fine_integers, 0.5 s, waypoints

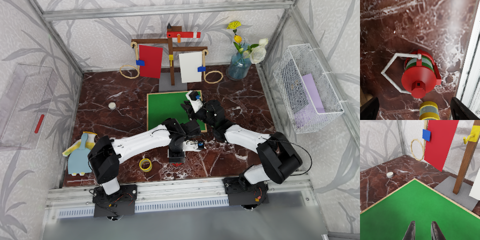R 350 -42 194, 69 68 -24, 70 -72 -4, 21. L 148 6 113, 1 -2 -100, -100 2 -1, 87. Camera -135 4 987, 45 -2 -89, -7 -100 -1
35031,-4226,19362,-20025,-7759,-15374,2077,14841,616,11326,21933,-22412,349,8729

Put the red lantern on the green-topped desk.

35035,-4224,19381,-20024,-7759,-15375,2014,14535,987,11467,21972,-22430,64,8771
